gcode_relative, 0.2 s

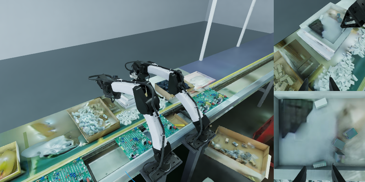R 563 -68 124, 41 4 -91, 7 -100 -1, 40. L 497 151 187, 53 -52 -67, -70 -71 0, 32. Camera -310 550 824, 67 -48 -56, -58 -82 0

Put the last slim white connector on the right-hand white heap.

T1 G91 G1 X-0.8 Y-0.8 Z-11.0 A-0.2 B1.2 C0.0 S40.2
T2 G91 G1 X0.0 Y0.0 Z0.0 A0.0 B0.0 C0.0 S31.6
